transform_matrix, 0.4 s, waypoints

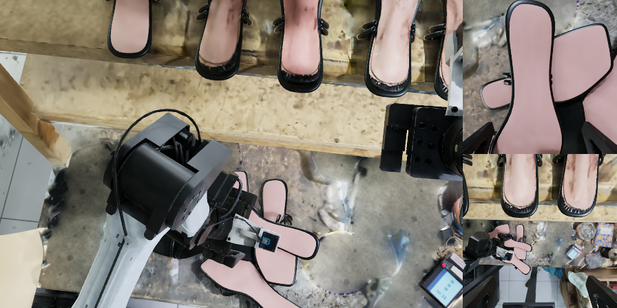R 275 -224 560, 44 0 -90, 0 -100 0, 95. L 254 -36 83, 10 -54 -84, -93 24 -26, 95. Camera 55 -22 1069, 34 3 -94, 9 -100 0
right matrix: 0.898 -0.001 0.440 0.275 0.000 -1.000 -0.002 -0.224 0.440 0.002 -0.898 0.560; gripper: 0.095
left matrix: -0.343 -0.935 0.096 0.254 -0.808 0.241 -0.537 -0.036 0.479 -0.261 -0.838 0.083; gripper: 0.095

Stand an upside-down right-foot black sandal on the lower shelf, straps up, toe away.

left matrix: -0.335 -0.935 0.117 0.265 -0.805 0.219 -0.551 -0.049 0.489 -0.279 -0.826 0.053
